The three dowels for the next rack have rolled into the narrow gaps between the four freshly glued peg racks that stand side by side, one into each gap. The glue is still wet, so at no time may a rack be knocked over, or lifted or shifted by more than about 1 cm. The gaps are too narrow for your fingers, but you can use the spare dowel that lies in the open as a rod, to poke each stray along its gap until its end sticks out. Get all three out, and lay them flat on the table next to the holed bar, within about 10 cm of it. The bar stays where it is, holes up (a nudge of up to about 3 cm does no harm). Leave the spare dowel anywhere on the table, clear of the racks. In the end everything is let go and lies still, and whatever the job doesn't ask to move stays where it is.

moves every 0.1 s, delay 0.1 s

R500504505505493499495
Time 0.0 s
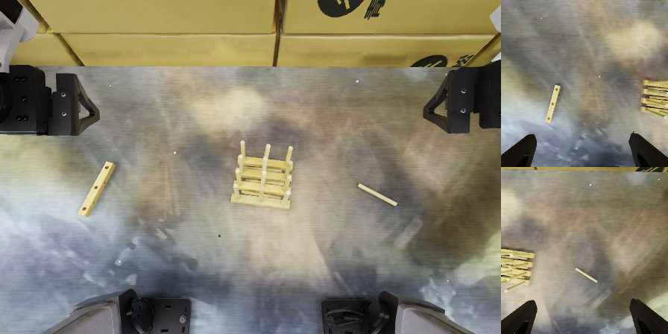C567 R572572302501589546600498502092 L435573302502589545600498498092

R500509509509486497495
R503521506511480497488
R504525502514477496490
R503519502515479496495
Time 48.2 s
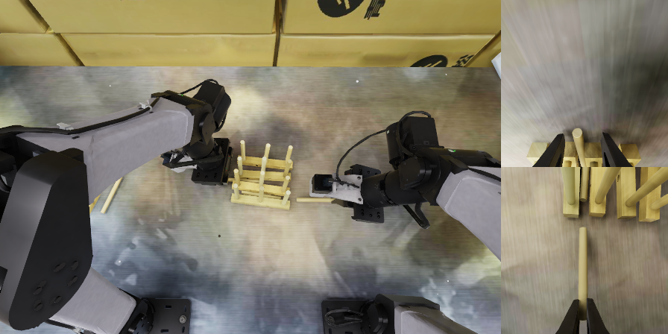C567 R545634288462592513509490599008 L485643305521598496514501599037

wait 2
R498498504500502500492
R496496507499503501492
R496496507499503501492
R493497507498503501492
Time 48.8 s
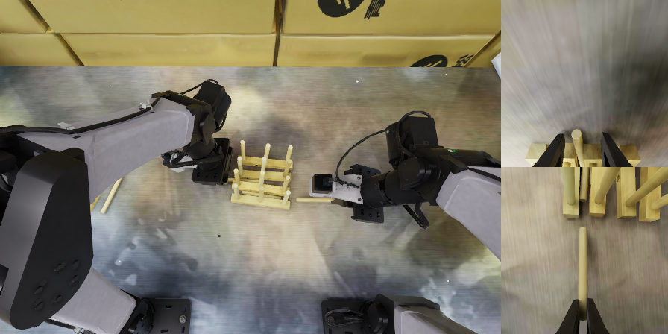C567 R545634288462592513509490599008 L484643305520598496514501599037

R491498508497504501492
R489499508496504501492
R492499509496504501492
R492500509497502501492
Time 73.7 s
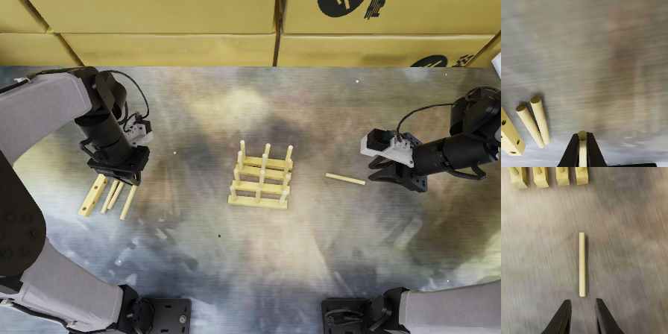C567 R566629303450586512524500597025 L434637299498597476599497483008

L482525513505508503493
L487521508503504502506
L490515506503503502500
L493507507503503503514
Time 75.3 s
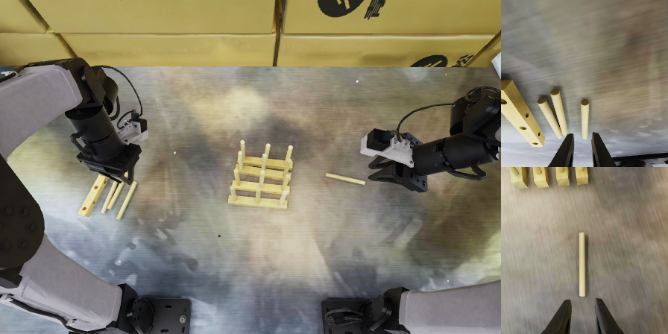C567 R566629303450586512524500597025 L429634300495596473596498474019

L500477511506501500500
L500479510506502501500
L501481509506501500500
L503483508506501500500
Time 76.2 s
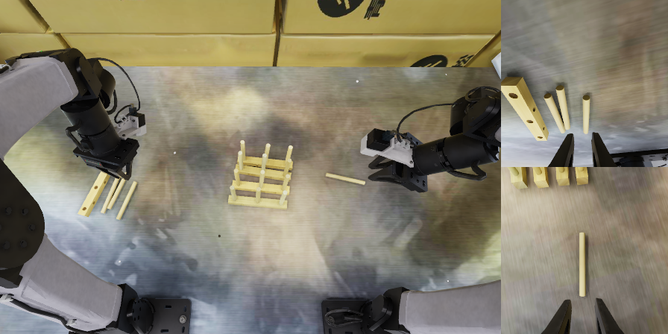C567 R566629303450586512524500597025 L429631301495596474596498474019

L502485508506501500500
L502485508506501500500
L502485508506501500500
L502485508506501500500
L502485508506501500500
L502486507506501500500
L502490505504501500500
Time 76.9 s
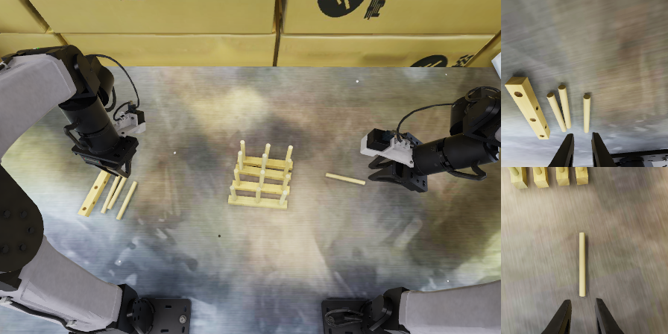C567 R566629303450586512524500597025 L429629303494597477596500473019

L501496502
hold
hold
hold
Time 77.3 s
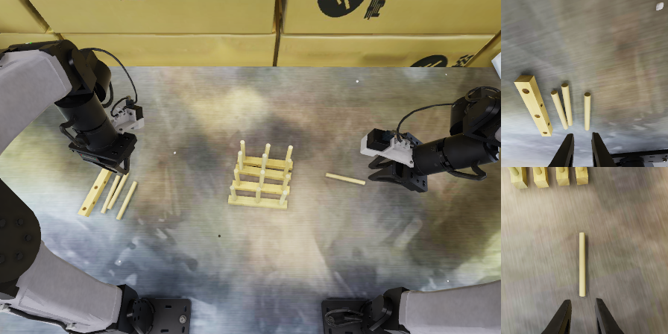C567 R566629303450586512524500597025 L429627303494598479596501473019

hold
hold
hold
hold
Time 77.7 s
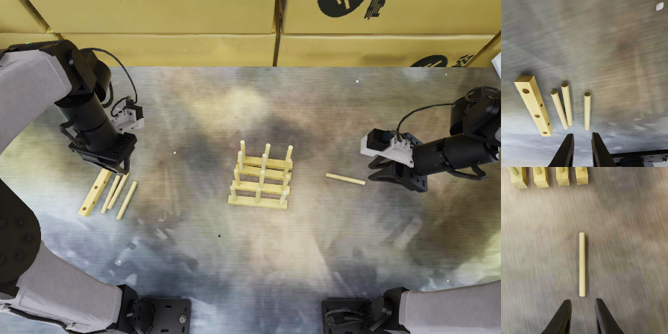C567 R566629303450586512524500597025 L429627303494598479596501473019

hold
hold
hold
hold
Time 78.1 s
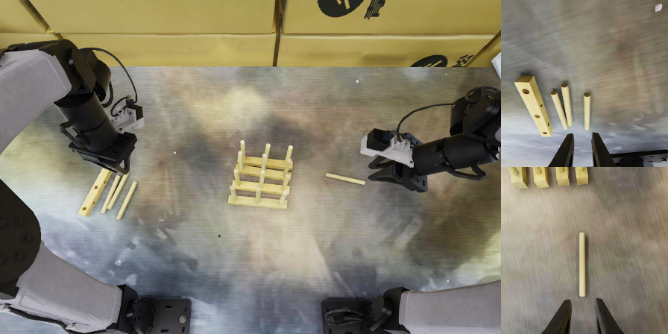C567 R566629303450586512524500597025 L429627303494598479596500473019

hold
hold
hold
hold
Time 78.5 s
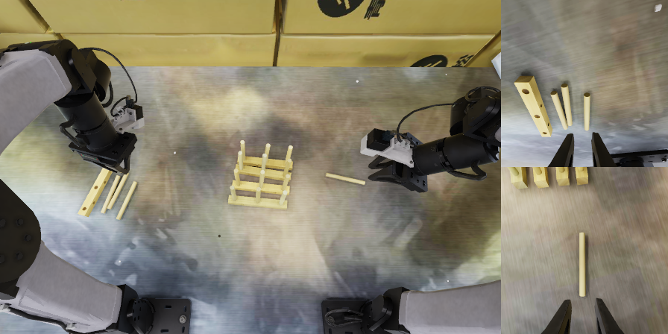C567 R566629303450586512524500597025 L429627303494598479596500473019

done
